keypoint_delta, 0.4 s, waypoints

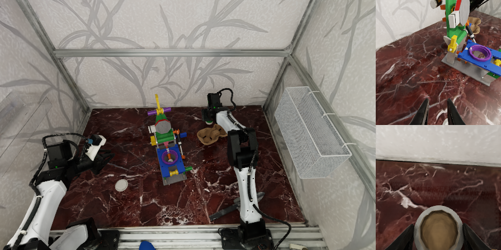R 127 819 740, -6 76 65, 100 0 9, 63. L -326 690 406, 56 49 67, 76 0 -65, 24. Camera 892, 0 78 63, 100 0 0

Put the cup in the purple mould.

R467412457489488502476489515 L500500500497500503503500497
